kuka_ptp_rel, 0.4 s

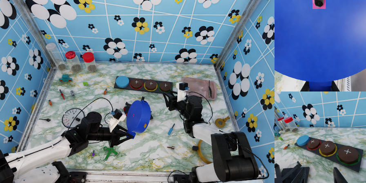R joints 8 85 29 42 -23 11, 397 -189 151, 84 50 -23, 44 -86 -27, 44. L joints -44 65 27 12 35 -19, 169 8 156, 12 -92 -37, -78 -32 54, 26. Camera -93 -31 884, 56 1 -83, 2 -100 1

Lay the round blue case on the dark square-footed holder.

R: PTP_REL {A1 3.74, A2 -1.63, A3 4.24, A4 3.84, A5 -21.55, A6 5.19}
R: GRIP(24.3)
L: PTP_REL {A1 1.24, A2 -4.90, A3 -7.54, A4 19.23, A5 5.51, A6 -20.50}
L: GRIP(0.0)
